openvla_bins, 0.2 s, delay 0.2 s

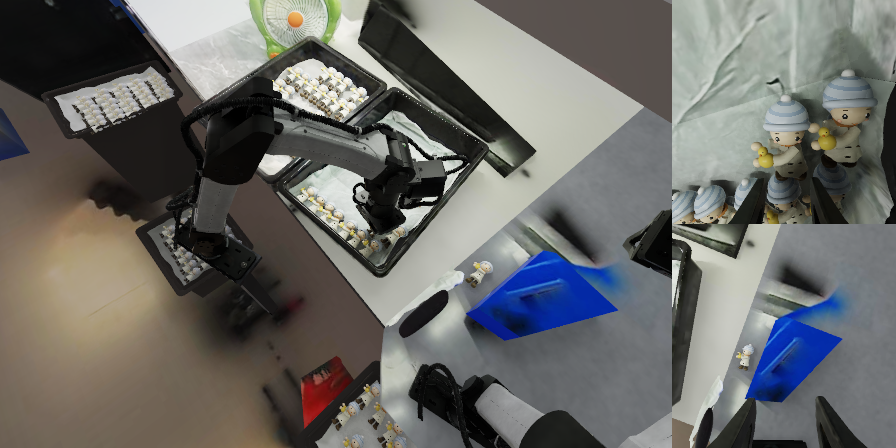R 422 36 429, 23 2 97, 85 49 -22, 42. L 89 3 736, -2 44 90, 49 79 -37, 32. Camera 715, 0 -43 -90

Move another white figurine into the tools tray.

128 128 128 128 128 128 114 128 127 129 128 128 128 85
